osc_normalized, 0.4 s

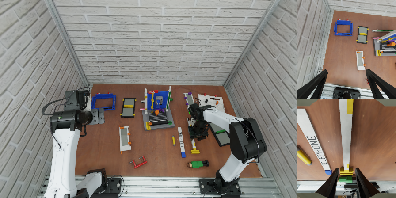R 244 -217 49, -19 -1 -98, 1 -100 0, 39. L 249 338 290, 55 7 -83, 13 -99 0, 88. Camera -121 68 897, 62 0 -78, 1 -100 1

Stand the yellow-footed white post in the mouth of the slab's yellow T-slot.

[-0.018, 0.001, -0.092, -0.001, 0.002, 0.000, 0.13, 0.000, 0.000, 0.000, 0.000, 0.000, 0.000, -1.00]
